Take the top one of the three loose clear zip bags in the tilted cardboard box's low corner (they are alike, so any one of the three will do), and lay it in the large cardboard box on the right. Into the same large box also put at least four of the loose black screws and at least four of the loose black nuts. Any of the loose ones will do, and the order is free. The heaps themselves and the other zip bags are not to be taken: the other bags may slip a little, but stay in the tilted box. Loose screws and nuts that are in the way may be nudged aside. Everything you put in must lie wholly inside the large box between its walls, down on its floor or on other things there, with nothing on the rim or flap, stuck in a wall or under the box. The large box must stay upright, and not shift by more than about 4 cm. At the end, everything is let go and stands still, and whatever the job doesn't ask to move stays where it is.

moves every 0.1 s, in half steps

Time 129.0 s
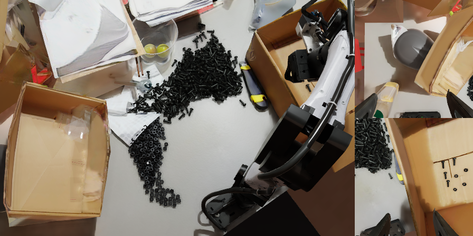C570 R570690345486597521598511515053 L401660270478590537584498554091

R410470469511514512500
R430470478510512510500
R430474478508512510500
R422482472505514513500
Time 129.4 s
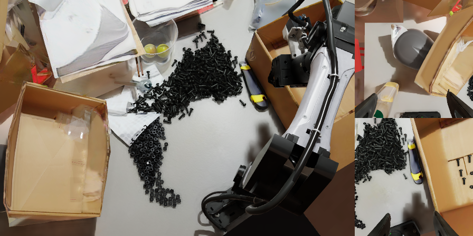C570 R559687342483595526598515511053 L401660270478590537584498554091

R409480466507514515500
R432478475508514510500
R432480475506514512500
R427488471503516514500
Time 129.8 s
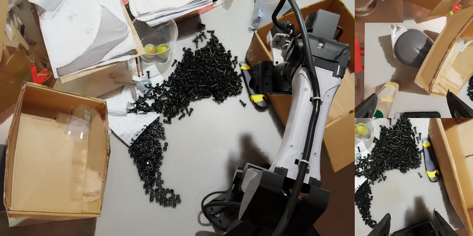C570 R548685337479593529598520507053 L401660270478590537584498554091

R414486467504516515500
R437484475506516512500
R438486477504518512500
R432492475503520514500
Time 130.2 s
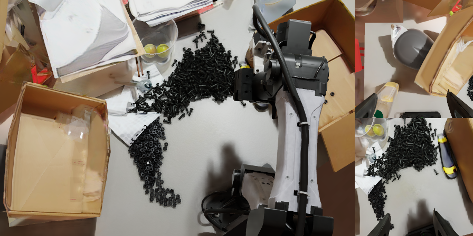C570 R536684333474591532596526504053 L401660270478590537584498554091

R421492467501520516500
R448492473500520510500
R451494476500524510500
R444496476502524508500
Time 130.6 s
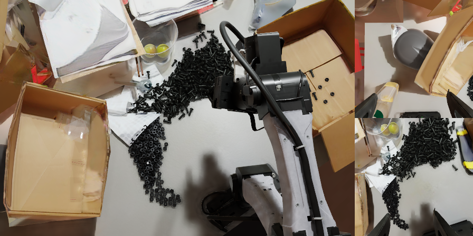C570 R523683329469588535594533501053 L401660270478590537584498554091

R432498468502526508500
R457498478501526506500
R462498481503532507500
R454498482507530507500
